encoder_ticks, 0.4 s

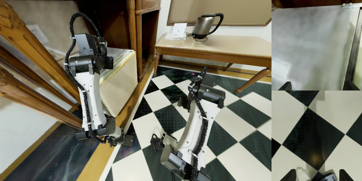R joints -27 63 83 -86 0 0, 187 -261 280, 37 -18 -91, -44 -90 0, 56. L joints 15 83 125 -66 4 16, 341 251 496, 89 18 -41, 9 -97 -22, 71. Camera -91 -4 722, 65 12 -75, 12 -99 -6
1741,2766,2994,1070,2046,2043,56,2220,2992,3471,1294,2089,2228,71

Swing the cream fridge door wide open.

1741,2765,2994,1070,2046,2043,55,2224,2954,3356,1304,2098,2252,70
